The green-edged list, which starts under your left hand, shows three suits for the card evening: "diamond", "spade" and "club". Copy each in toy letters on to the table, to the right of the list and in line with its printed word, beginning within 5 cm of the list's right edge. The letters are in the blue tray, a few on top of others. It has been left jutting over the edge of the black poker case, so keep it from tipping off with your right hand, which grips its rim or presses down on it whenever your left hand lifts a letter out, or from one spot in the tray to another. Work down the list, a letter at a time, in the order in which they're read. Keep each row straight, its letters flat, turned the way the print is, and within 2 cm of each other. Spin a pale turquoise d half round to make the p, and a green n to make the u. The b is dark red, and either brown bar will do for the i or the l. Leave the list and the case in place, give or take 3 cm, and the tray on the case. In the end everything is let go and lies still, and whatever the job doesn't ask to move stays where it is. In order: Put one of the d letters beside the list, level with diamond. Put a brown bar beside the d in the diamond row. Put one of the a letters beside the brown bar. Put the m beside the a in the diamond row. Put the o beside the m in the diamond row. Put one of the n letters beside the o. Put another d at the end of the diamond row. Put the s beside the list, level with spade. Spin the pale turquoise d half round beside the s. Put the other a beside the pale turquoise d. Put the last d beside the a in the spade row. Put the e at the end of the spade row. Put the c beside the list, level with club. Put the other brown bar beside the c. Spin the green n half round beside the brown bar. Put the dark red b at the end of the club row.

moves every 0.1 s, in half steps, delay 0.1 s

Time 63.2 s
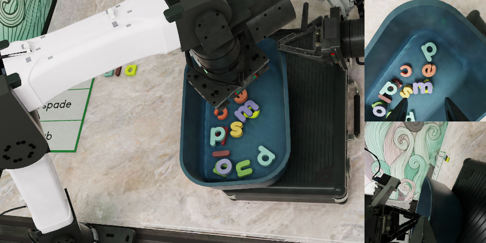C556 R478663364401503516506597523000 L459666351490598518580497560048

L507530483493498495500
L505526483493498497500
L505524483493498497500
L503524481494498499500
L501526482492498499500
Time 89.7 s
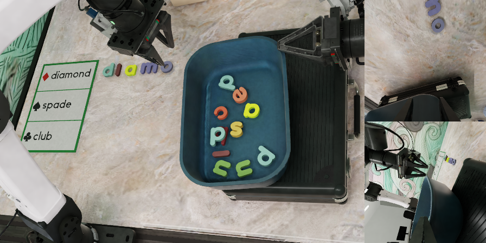C556 R478663364401503516506597523000 L429665374515599494551497586034

L534442415499524496500
L535456419501524496500
L535466419501522494500
L537474419501520494500
L534482417499518496500
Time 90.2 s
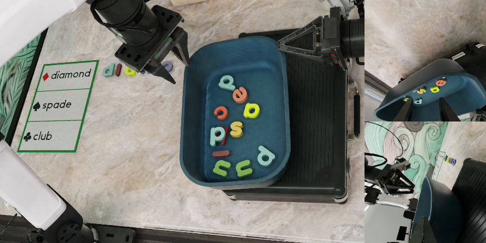C556 R478663364401503516506597523000 L438658357515598490567498574034

L536484417499518496500
L537486419499516494500
L537486419499516494500
L537484422499516494500
L542484424501516492500
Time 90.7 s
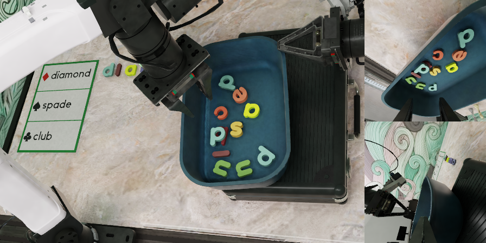C556 R478663364401503516506597523000 L447658340512598485579499562034

L542490424501518492500
L542496426499518492500
L534500441499514492500
L529524454499518492500
L524544465497520494500
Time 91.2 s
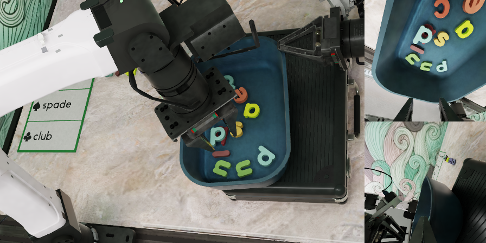C556 R478663364401503516506597523000 L455658325512598482588498548034

L520542476497516494500
L518542487499518494500
L515538495501518492500
L512538498501518492500
L510536500499516492500
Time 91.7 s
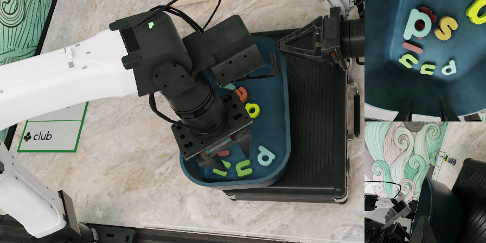C556 R478663364401503516506597523000 L457667321509597479592500539034

L510528500499514492500
L510522500499512492500
L509518503499510494500
L505518503499508494500
L505518503499508494500
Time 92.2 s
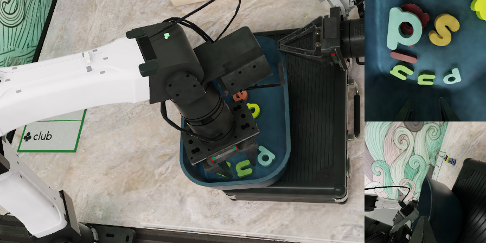C556 R478663364401503516506597523000 L458673320509597478595499532034

L502518502499508496500
L505512503499506496500
L503508504
L501504504
hold
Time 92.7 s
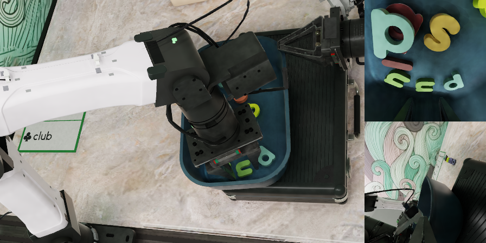C556 R478663364401503516506597523000 L459675320509597477596498529034

hold
hold
hold
hold
L500496502
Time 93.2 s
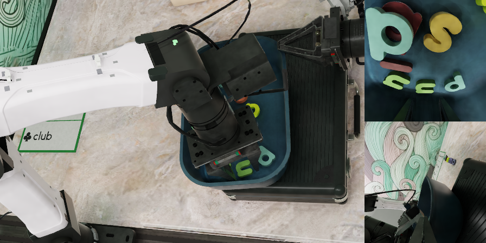C556 R478663364401503516506597523000 L459676320509597477596498528034

L500496502
L500496502
L500496502
L498502502
L498510502500498502500
L498514502499498504500
L500514502499498506500
L500514502499498506500
